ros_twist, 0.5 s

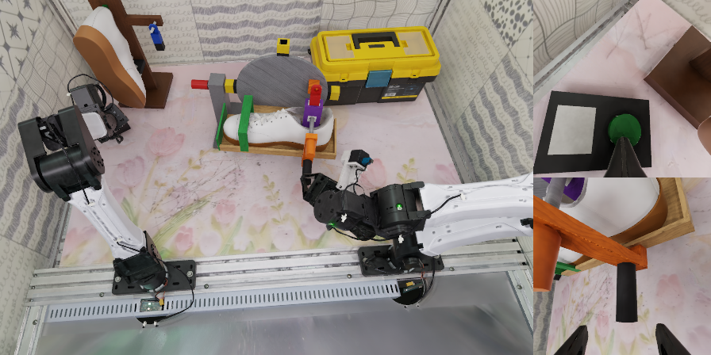R 146 -96 167, 77 36 -53, -12 -74 -66, 61. L 468 468 52, 66 23 -71, 54 -80 24, 0. Camera -192 26 833, 48 -2 -88, -7 -100 -2

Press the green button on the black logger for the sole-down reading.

right_twist: {linear: {x: 0.000, y: 0.000, z: 0.000}, angular: {x: 0.00, y: 0.00, z: 0.00}}
right_gripper: {position: 0.061}
left_twist: {linear: {x: 0.005, y: -0.001, z: 0.130}, angular: {x: 0.06, y: -0.18, z: 0.01}}
left_gripper: {position: 0.000}
